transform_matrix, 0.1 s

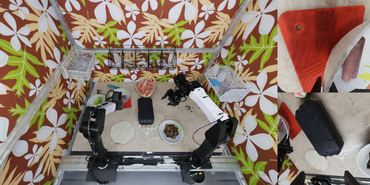R 347 -124 238, 20 45 -87, -49 -72 -49, 56. L 450 235 60, 60 0 -80, 80 5 60, 6. Camera -115 66 904, 63 0 -78, 0 -100 -1
right matrix: 0.848 -0.490 0.202 0.347 -0.525 -0.724 0.447 -0.124 -0.073 -0.485 -0.871 0.238; gripper: 0.056
left matrix: -0.040 0.796 0.605 0.450 0.999 0.049 0.002 0.235 -0.028 0.604 -0.797 0.060; gripper: 0.006

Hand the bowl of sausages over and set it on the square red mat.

right matrix: 0.848 -0.489 0.204 0.349 -0.525 -0.723 0.449 -0.124 -0.072 -0.488 -0.870 0.239
left matrix: -0.059 0.681 0.730 0.475 0.998 0.067 0.017 0.234 -0.037 0.729 -0.683 0.081; gripper: 0.000
